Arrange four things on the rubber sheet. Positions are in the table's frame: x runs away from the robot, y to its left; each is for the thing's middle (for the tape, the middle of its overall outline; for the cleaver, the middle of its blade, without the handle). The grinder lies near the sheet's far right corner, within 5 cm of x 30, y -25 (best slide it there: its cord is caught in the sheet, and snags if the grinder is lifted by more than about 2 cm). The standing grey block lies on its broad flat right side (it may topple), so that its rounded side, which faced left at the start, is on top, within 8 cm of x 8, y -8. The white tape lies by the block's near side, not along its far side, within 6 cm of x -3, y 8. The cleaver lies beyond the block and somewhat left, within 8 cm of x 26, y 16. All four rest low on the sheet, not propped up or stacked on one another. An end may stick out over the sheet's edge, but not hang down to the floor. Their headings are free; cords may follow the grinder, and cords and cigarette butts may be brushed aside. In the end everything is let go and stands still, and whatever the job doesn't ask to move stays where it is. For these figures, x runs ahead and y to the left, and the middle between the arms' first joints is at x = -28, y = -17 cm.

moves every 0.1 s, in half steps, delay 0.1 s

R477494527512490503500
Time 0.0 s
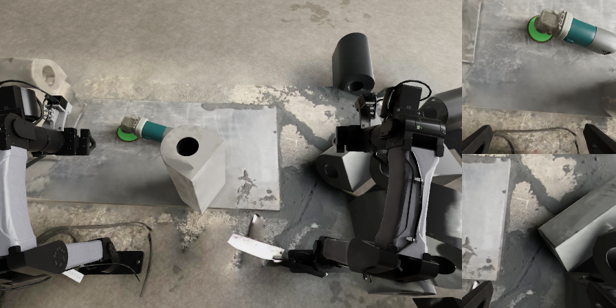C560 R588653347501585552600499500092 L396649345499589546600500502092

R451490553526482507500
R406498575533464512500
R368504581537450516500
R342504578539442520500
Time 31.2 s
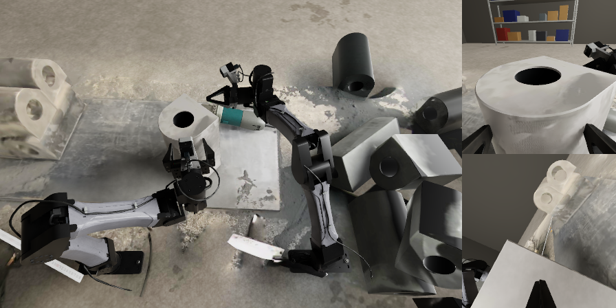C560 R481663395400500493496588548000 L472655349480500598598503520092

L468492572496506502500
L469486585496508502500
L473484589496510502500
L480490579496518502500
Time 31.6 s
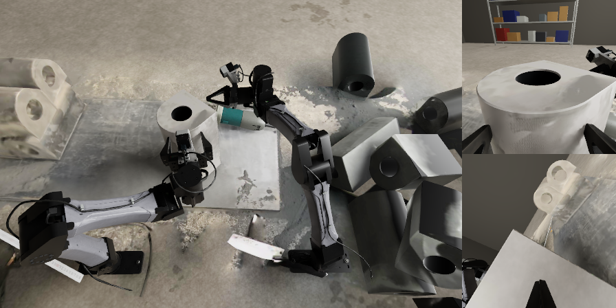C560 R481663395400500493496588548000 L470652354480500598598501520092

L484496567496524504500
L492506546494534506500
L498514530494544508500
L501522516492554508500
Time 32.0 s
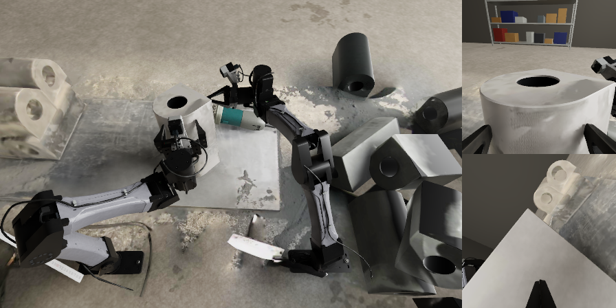C560 R481663395400500493496588548000 L466649361484499599599499516092

L506528506492560508500
L508530502492564508500
L512532501492566508500
L512532499492566508500
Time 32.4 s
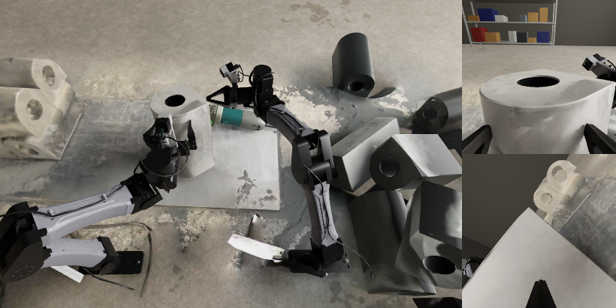C560 R481663395400500493496588548000 L461649362501500600600500499092

L512534497490564507500
L510534497492556508500
L508534496492546508500
L505536490492534508500
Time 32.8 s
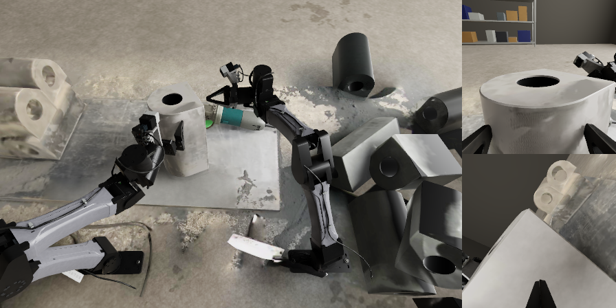C560 R481663395400500493496588548000 L455648364519500598598500481092

L501538484492522508500
L498546466493514510500
L495552452493508510500
L499554446493508510500
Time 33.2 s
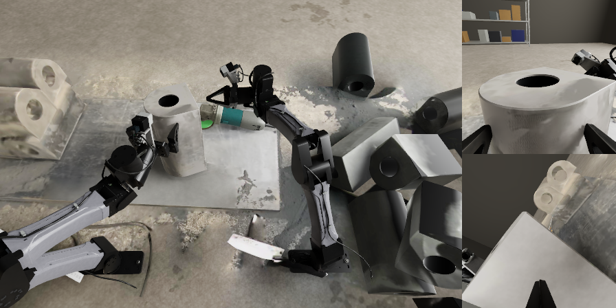C560 R481663395400500493496588548000 L452650362523500597597500477092

L503554446495508510500
L512546457495510510500
L512540465496510508500
L505532478496508504500
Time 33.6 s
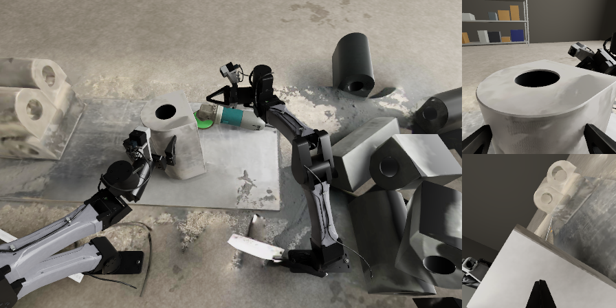C560 R481663395400500493496588548000 L451653354525501597597503475092

L501528484494504502500
R495498482502494500500 L491530474494502504500
R488496463504490502500 L482534461492498506500
R481498445502486500500 L475530445494498504500
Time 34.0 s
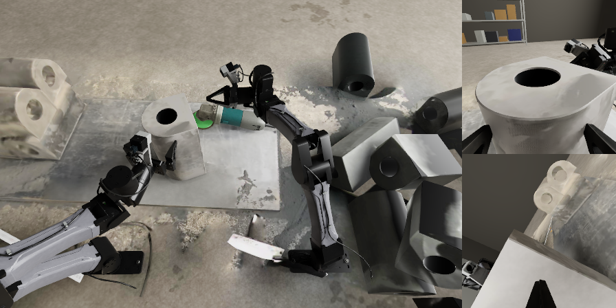C560 R481663395400500493496587549000 L451655351526502596596504473092

R476500427500480500500 L470524430494498502500
R476492425498480500500 L484510431498504498500
R482476431500482500500 L491504445500506494500
R495460448504488502500 L496516470
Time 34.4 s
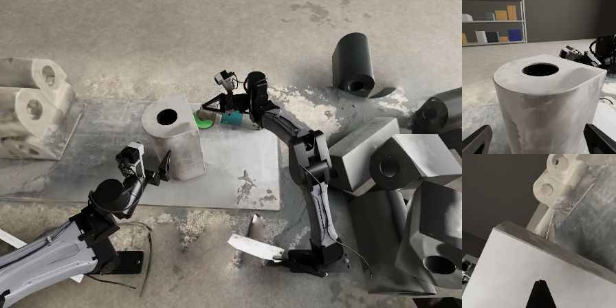C560 R477669390401501487495589546000 L448653342527500596596504473092

R504454460506492504500 L499528482
R508458464504494502500 L499528488
R508462468504494502500 L499524490
R508464468502494502500 L499522490
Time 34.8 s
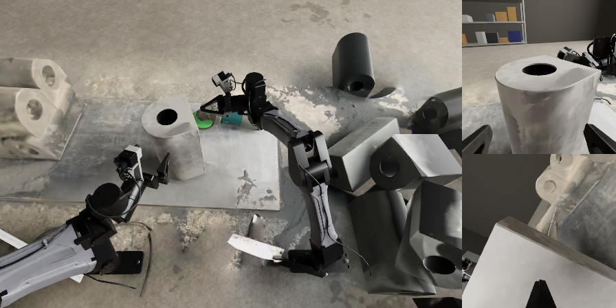C560 R476668388401500486494588547000 L448653340527500596596503473092

R506464468502494502500 L501520490
R505466472502494502500 L501516490
R503472482 L500506494
R501488490
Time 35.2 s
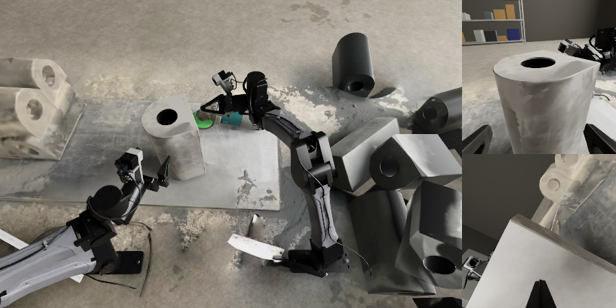C560 R477664385401500484492587548000 L448655339528502596596504472092

R498504496
R498510500
R498510502
R498506504
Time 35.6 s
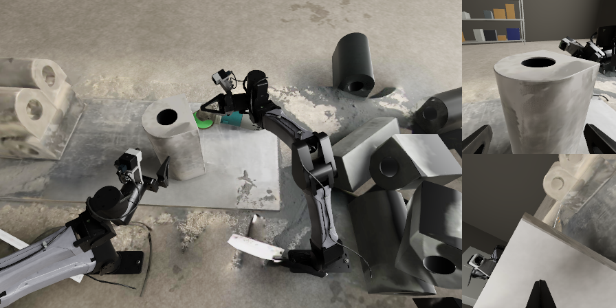C560 R477662384402499483491587548000 L448655339528501596596503472092

R500506504
R500506504
R500506504
R500506504
R498506504
R498506504
R482504501500506500500
R466504498500510500500
R456506492500508500500
R455506488498506498500
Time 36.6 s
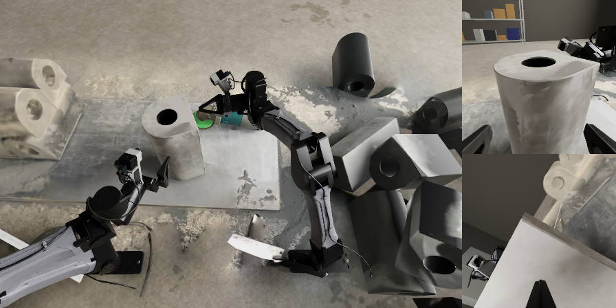C560 R475662382402499483491587548000 L448656339528501596596502472092

R462506490498504498500
R468506494498502498500
R470504494
R466502494498502498500
